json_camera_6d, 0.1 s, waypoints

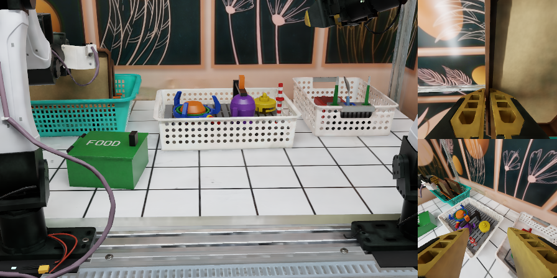R 243 -268 980, -64 9 76, 73 -22 64, 59. L -358 -218 1065, -7 -36 93, -4 93 36, 3. Camera 403, 0 -93 -37
{"right": {"position": [0.243, -0.268, 0.980], "rotation": [-0.226, -0.971, -0.079, 0.734, -0.223, 0.642], "gripper": 0.059}, "left": {"position": [-0.358, -0.218, 1.065], "rotation": [0.997, 0.007, 0.081, -0.036, 0.934, 0.355], "gripper": 0.003}}

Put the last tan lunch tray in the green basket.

{"right": {"position": [0.243, -0.268, 0.980], "rotation": [-0.230, -0.971, -0.070, 0.739, -0.221, 0.636], "gripper": 0.060}, "left": {"position": [-0.364, -0.206, 1.068], "rotation": [0.997, -0.017, 0.070, -0.008, 0.938, 0.346], "gripper": 0.000}}
